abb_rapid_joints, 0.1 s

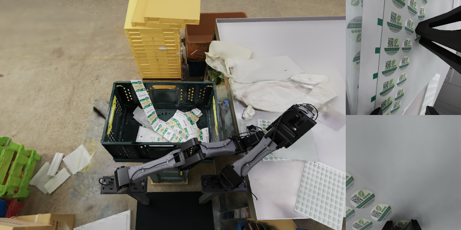R joints -53 128 88 -49 1 -4, 247 -556 20, -1 -1 -100, -76 -66 1, 19. L joints -74 170 145 -7 6 -86, 177 -481 35, 11 -84 -53, 6 -53 85, 45. Camera -158 1 1008, 48 0 -88, -1 -100 -1
T_ROB_R: MoveAbsJ [-52.9,128.1,88.1,-49.2,1.3,-4.1], vmax, fine, tool0;
T_ROB_R: g_MoveTo 18.8;
T_ROB_L: MoveAbsJ [-74.3,169.6,145.0,-7.0,6.3,-85.7], vmax, fine, tool0;
T_ROB_L: g_MoveTo 44.7;

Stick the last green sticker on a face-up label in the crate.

T_ROB_R: MoveAbsJ [-52.7,128.3,88.1,-49.5,0.9,-3.9], vmax, fine, tool0;
T_ROB_R: g_MoveTo 13.3;
T_ROB_L: MoveAbsJ [-74.4,170.2,144.3,-7.1,6.9,-85.9], vmax, fine, tool0;
T_ROB_L: g_MoveTo 44.9;
